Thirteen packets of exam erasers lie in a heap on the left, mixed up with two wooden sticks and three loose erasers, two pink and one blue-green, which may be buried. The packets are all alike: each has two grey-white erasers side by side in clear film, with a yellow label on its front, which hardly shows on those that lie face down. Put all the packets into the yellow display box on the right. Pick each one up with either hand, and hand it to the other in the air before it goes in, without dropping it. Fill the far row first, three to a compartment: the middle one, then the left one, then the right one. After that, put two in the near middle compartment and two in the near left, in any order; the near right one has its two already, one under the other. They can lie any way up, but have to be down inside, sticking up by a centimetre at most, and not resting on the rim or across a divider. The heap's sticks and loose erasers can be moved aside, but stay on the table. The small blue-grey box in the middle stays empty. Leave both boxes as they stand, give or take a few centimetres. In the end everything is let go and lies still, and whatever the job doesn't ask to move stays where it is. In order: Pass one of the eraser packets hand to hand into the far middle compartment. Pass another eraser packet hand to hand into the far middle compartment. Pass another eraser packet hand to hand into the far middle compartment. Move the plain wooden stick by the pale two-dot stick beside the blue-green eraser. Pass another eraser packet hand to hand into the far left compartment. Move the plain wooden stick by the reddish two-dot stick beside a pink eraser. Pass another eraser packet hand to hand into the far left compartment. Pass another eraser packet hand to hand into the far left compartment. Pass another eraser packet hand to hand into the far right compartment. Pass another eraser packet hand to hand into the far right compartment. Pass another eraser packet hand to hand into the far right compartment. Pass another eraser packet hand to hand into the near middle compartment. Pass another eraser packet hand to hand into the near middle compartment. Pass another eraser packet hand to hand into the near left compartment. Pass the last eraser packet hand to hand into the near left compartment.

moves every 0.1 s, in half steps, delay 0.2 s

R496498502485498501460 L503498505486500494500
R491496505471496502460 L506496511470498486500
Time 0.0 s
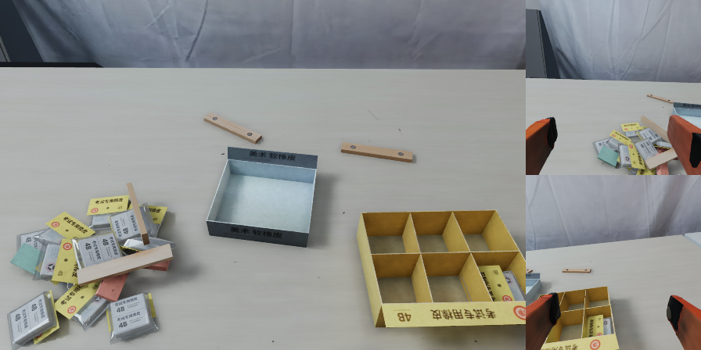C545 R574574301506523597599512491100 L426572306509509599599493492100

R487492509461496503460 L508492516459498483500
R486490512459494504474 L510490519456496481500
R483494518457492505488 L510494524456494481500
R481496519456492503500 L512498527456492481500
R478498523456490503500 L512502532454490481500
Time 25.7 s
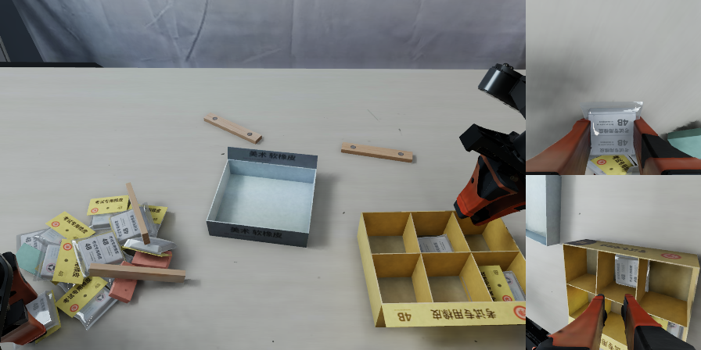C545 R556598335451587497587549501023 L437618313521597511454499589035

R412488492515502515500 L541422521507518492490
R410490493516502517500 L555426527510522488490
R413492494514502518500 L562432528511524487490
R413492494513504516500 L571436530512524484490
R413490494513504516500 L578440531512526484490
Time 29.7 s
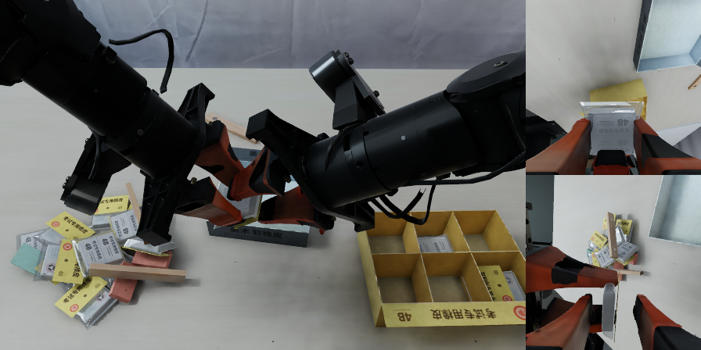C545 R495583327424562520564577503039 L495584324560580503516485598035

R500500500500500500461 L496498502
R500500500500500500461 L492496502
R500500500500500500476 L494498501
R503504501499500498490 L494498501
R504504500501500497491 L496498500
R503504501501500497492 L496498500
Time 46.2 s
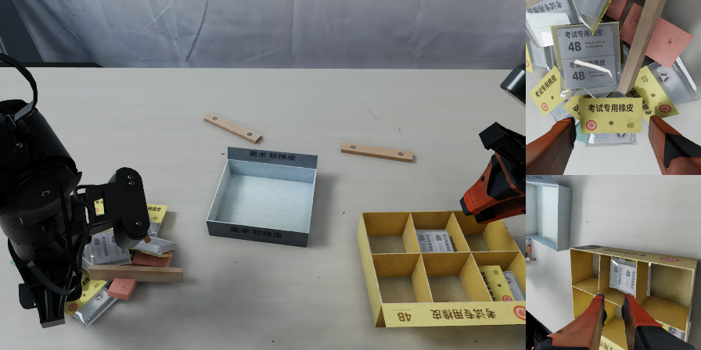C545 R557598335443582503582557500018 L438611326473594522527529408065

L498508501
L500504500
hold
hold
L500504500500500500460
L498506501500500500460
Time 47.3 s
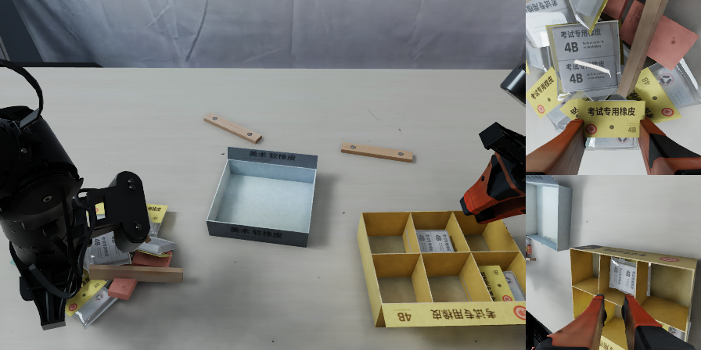C545 R557598335443582503582557500018 L437612326473594522526529408045

hold
R487498498502500499522 L508476498500492496490
R475494495503500501522 L515448499501484493490
R465494494504500503510 L518444500502472487490
R460494494505500504500 L519448501505462484490
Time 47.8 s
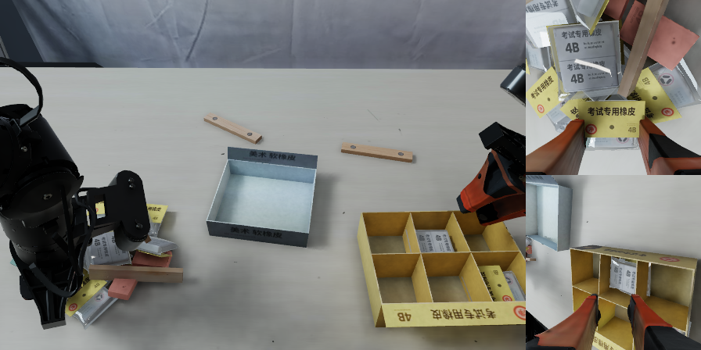C545 R557598335443582504582557500034 L438611326473594521528528408045

R457494496507502505500 L521460500506456481490
R457494496507502505500 L521464500506452481490
R457494496507502505500 L522464502505452479490
R459494495507502505500 L523464501505452479490
R459496495507502505500 L526466502505452479490
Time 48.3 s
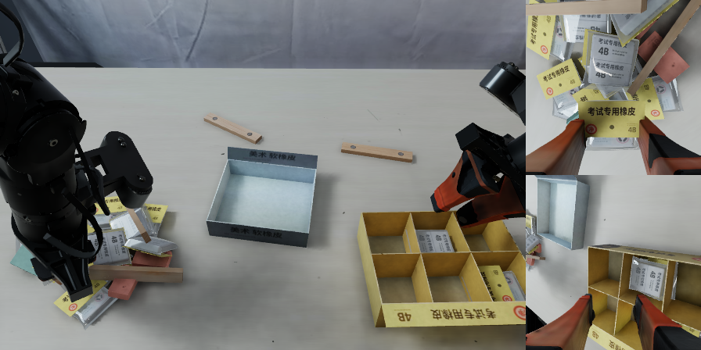C545 R549596334441581506581559503039 L441605325478596515554525420045

R460496497507502505500 L528468501505452479490
R458496497507502505500 L529470503503452480490
R458496497507502505500 L529470503503452480490
R459496495507500505500 L530472502501452481490
R459496495507500505500 L532476501500452482490
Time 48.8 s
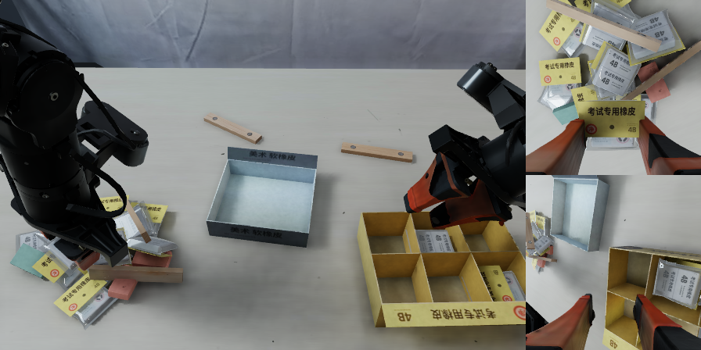C545 R541595333439578509579561504039 L447601325486598511580518443045

R459496495506502506500 L532478501497452481490
R459494495505502504500 L534478500497452481490
R460494497505502504500 L534480500497452481490
R460496494505502504500 L537480501497452481490
R460496494505504504500 L537480501496452480490
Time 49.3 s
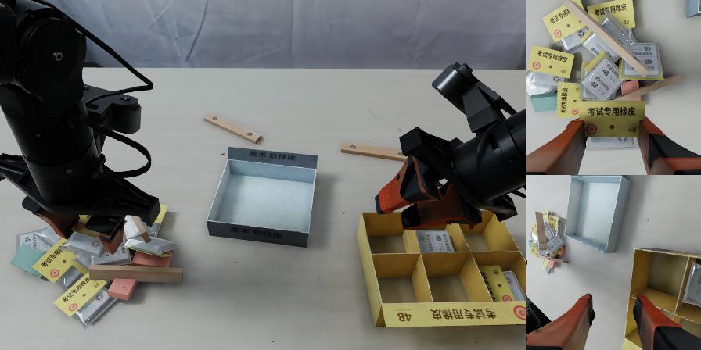C545 R533594332436576511577564506039 L453598325495600506596507473045

R460496494503504505500 L538480503494452480490
R461496496503504505500 L538480503494452480490
R461496496503504505500 L538480500492454481490
R460494494503504505500 L538480500491454480490
R460494494503506505500 L539480502491454480490
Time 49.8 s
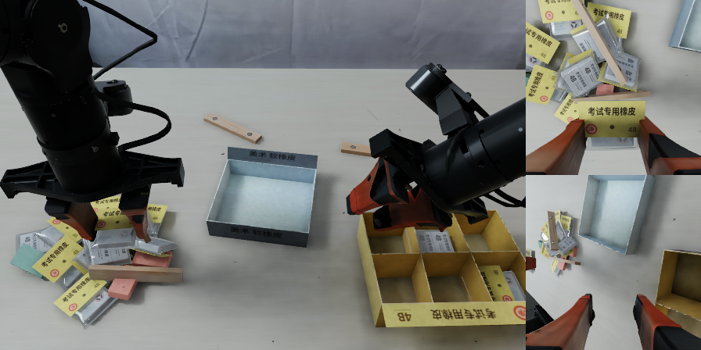C545 R525593331434574513575566507039 L461596325506600502600494506045

R460494494503506505500 L539482502490454481490
R461494496503506505500 L541482501490454481490
R461494496501504506500 L541482501489454479490
R463494495501504506500 L539480502489456479490
R463494495501504506500 L539480502489456479490
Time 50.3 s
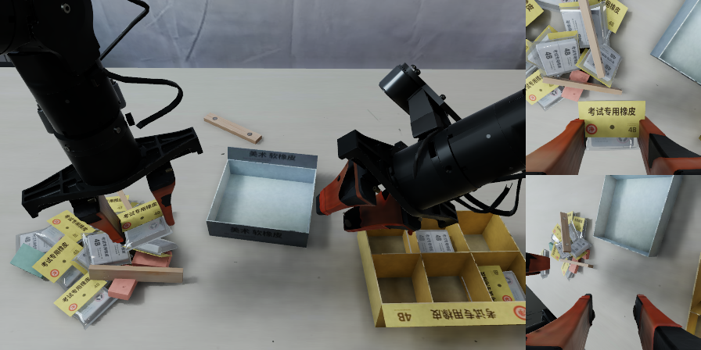C545 R517591330431571515573568508039 L469594325518598498591484539045

R463494495501506506500 L540480503487456480490
R462492493501506506500 L541480505486456478490
R462492493501506506500 L540480506488456477490
R465490494501504506500 L540480506486456478490
R465490494499506507500 L539480504486458478490
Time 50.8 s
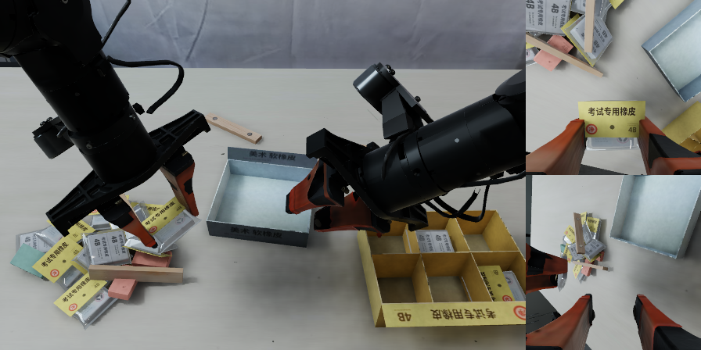C545 R509590328429568517570571507039 L477593324531595495572481567045

R466488495499506507500 L535482502483458477490
R464486496499506507500 L534484500482458478490
R464482496499506507500 L531482499481458476490
R465478498500506509500 L530482497479460477490
R469472501502506508500 L532478497479462477490
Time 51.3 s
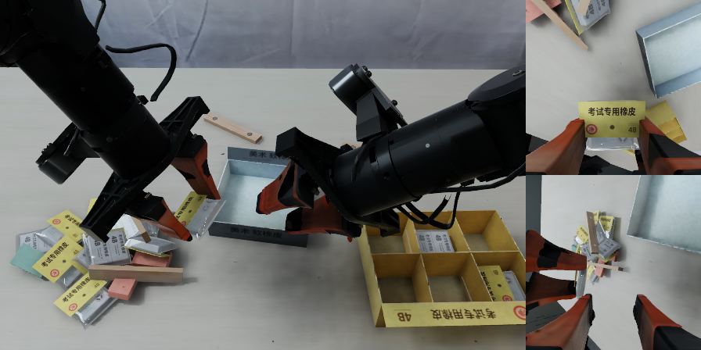C545 R501588327426565517567574505039 L484590325545589495546482587045

R469468501501506506500 L536472495482466478490
R479476502502504504500 L535470493487476484490
R488484504 L530468493495488491490
R497494504 L524470494502496495490
R499496503 L526468493
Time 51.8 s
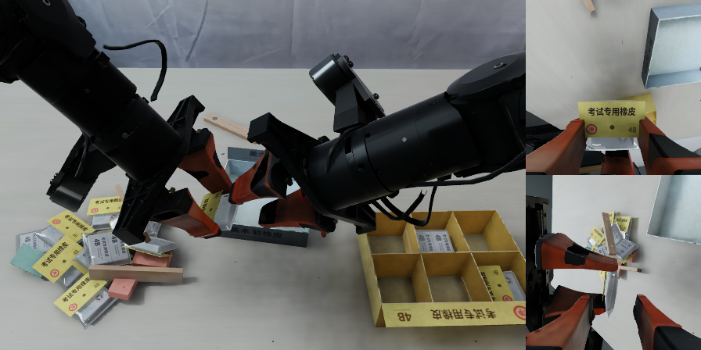C545 R496584326424562519564577503039 L490588325556583495522491597045

R499496503 L524466494505500497490
R499496503 L524466494505500497490
L522466495507502496490
L518470495508502498490
L512472498508502498490
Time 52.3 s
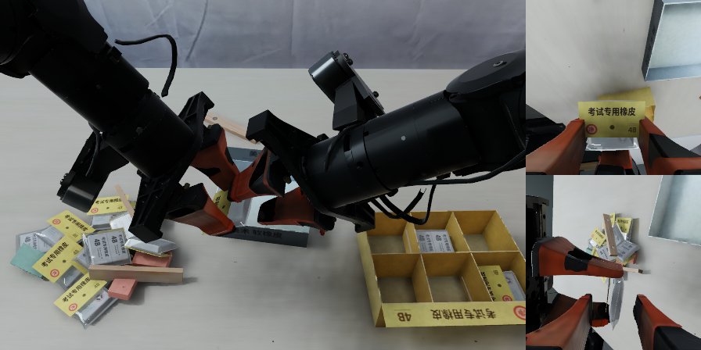C545 R495583326424562519564577503039 L493586324557582495520493598045

L510476497506502499490
L508478498505502497490
L508478498505502497490
L508478498505502497490
L505482497505502497490
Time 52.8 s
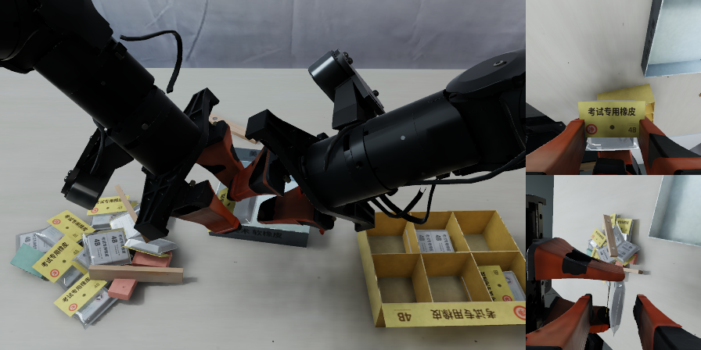C545 R495583326424562520564577504039 L495585324557582495520492598045

L504488498
L501496497
hold
hold
hold
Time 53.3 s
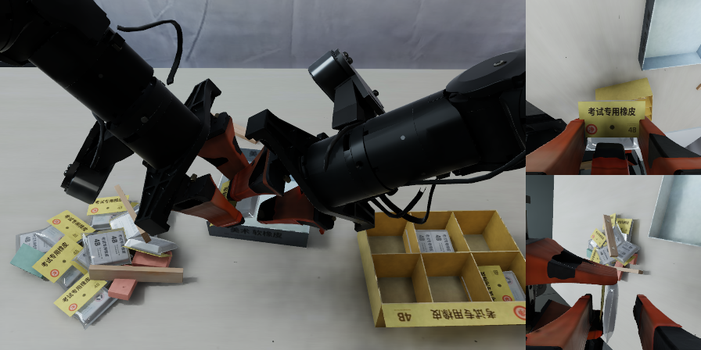C545 R495583326424562520564577504039 L495582324558582497520489597045

hold
R500500500500500500461
R500500500500500500461
R500500500500500500476
R503504501500500500492
R503506501502498499494
R503504501502498499494
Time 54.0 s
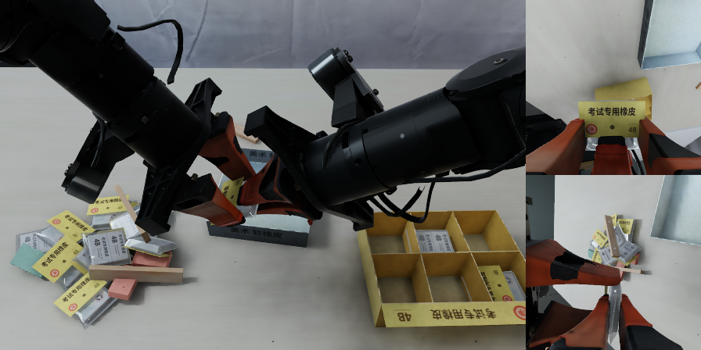C545 R495583327424562520563577503007 L496582324558582497520489597044

R502504499502498499494
R502504499
R502504499
R502504499
R502504499
R502504499
R501504497
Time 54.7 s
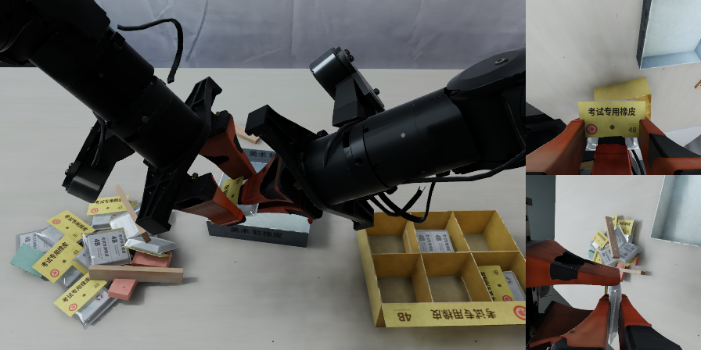C545 R495583327424561520563578503006 L496582324558581498520488597044

hold
hold
L499502498498502501538
L497502499498502501538
R519492497 L468504508505506504531
